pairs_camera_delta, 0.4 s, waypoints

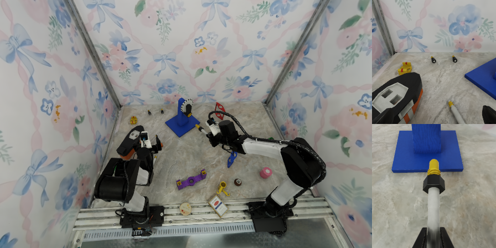R 135 65 906, -48 -10 87, 79 -49 38, 13. L -213 80 864, -16 -68 72, 99 -11 12, 93. Camera 859, 1 -62 -78

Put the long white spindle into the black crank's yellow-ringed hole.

R: position x=-18 y=-35 z=-27 rotation rx=+5.9 ry=-5.9 rz=+2.6 grip=-13 | L: position x=+0 y=+0 z=+0
